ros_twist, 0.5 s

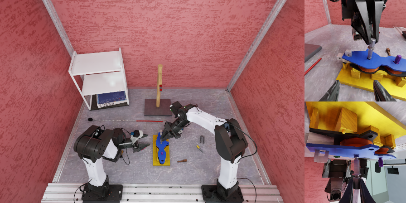R 249 -6 119, -38 67 -64, -86 -51 -1, 11. L 260 86 80, 26 -95 -18, -97 -26 0, 54. Camera -116 57 901, 63 0 -77, 1 -100 1

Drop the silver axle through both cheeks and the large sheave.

right_twist: {linear: {x: 0.000, y: -0.002, z: -0.002}, angular: {x: -0.01, y: 0.00, z: 0.00}}
right_gripper: {position: 0.000}
left_twist: {linear: {x: 0.000, y: 0.000, z: 0.000}, angular: {x: 0.00, y: 0.00, z: 0.00}}
left_gripper: {position: 0.053}
